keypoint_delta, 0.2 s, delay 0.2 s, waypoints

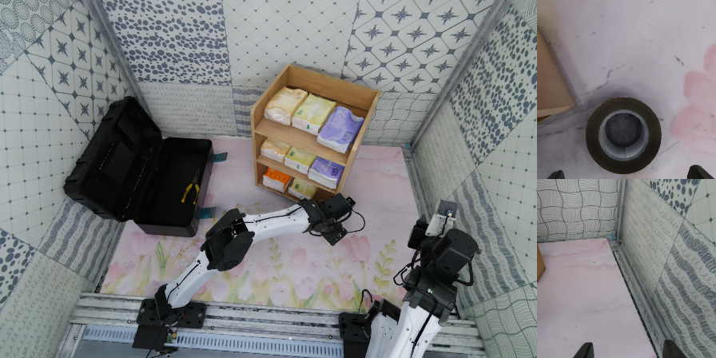R 426 664 329, 42 34 84, 91 -17 -38, 46. L 217 902 426, 40 87 30, 58 1 -81, 78. Camera 959, 0 82 57, 100 0 0

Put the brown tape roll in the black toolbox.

R499501500507498499498500501 L513540524500500474518500496
